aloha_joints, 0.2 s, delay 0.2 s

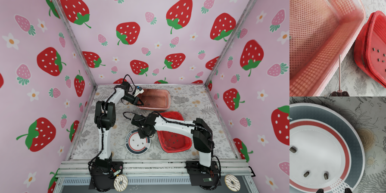R joints 65 112 91 -59 3 43, 183 65 86, 11 14 -98, 37 -92 -9, 22. L joints -12 127 106 -60 53 28, 419 81 120, -7 -80 -59, -66 -40 63, 4. Camera -124 63 878, 63 0 -77, -1 -100 0
[-0.209, 2.212, 1.844, -1.039, 0.924, 0.481, 0.05, 1.128, 1.949, 1.580, -1.023, 0.048, 0.745, 0.23]

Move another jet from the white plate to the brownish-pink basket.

[-0.209, 2.212, 1.843, -1.039, 0.924, 0.481, 0.00, 1.214, 2.114, 1.738, -1.209, 0.007, 0.528, 0.24]
